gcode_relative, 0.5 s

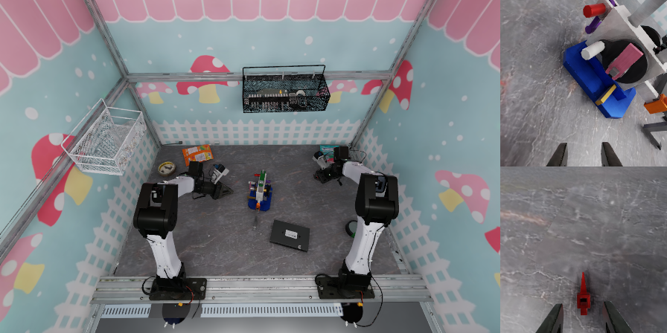R 495 -310 31, 45 24 -86, 49 -87 1, 34. L 384 136 66, 16 -84 -51, -74 -45 51, 28. Camera -125 46 876, 63 -1 -78, -1 -100 0

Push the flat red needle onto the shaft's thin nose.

T1 G91 G1 X-0.2 Y0.1 Z-0.8 A0.0 B0.1 C0.1 S35.3
T2 G91 G1 X0.0 Y0.0 Z0.0 A0.0 B0.0 C0.0 S28.4
